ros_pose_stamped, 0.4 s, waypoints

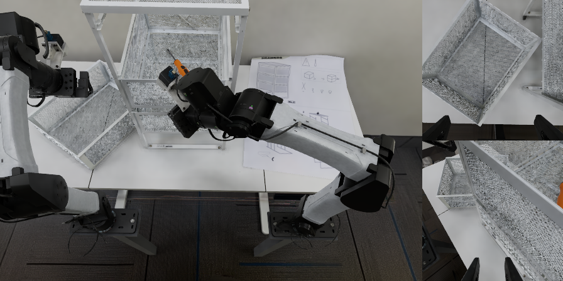R 210 76 312, 49 62 -61, 79 -62 1, 29. L 278 360 302, 46 1 -89, 3 -100 1, 95. Camera -166 -11 828, 50 -1 -87, 2 -100 2
right_pose: {position: {x: 0.2098, y: 0.0759, z: 0.3121}, orientation: {x: -0.807, y: -0.394, z: -0.397, w: 0.187}}
right_gripper: {position: 0.0292}
left_pose: {position: {x: 0.2775, y: 0.3603, z: 0.3024}, orientation: {x: -0.972, y: -0.016, z: -0.236, w: 0.000}}
left_gripper: {position: 0.0946}

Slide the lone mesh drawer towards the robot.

right_pose: {position: {x: 0.1973, y: 0.0714, z: 0.3213}, orientation: {x: -0.807, y: -0.382, z: -0.411, w: 0.185}}
right_gripper: {position: 0.0299}
left_pose: {position: {x: 0.2775, y: 0.3603, z: 0.3026}, orientation: {x: -0.972, y: -0.016, z: -0.236, w: 0.000}}
